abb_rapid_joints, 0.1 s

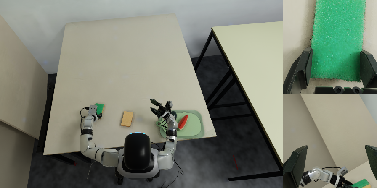R joints -26 -19 -10 15 63 33 65, 329 -69 236, 28 75 60, 90 1 -44, 81. L joints -25 57 -13 22 -47 48 -15, 346 319 13, 66 -4 -75, -5 -100 0, 57. Camera -132 -14 1154, 50 1 -87, 4 -100 1
T_ROB_R: MoveAbsJ [-26.4,-19.3,-10.0,14.6,62.8,33.3,65.1], vmax, fine, tool0;
T_ROB_R: g_MoveTo 81.4;
T_ROB_L: MoveAbsJ [-25.1,57.2,-13.1,21.9,-46.8,47.7,-15.4], vmax, fine, tool0;
T_ROB_L: g_MoveTo 57.4;

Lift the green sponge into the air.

T_ROB_R: g_MoveTo 81.5;
T_ROB_L: MoveAbsJ [-25.1,58.0,-12.3,20.8,-47.8,49.3,-15.4], vmax, fine, tool0;
T_ROB_L: g_MoveTo 48.0;
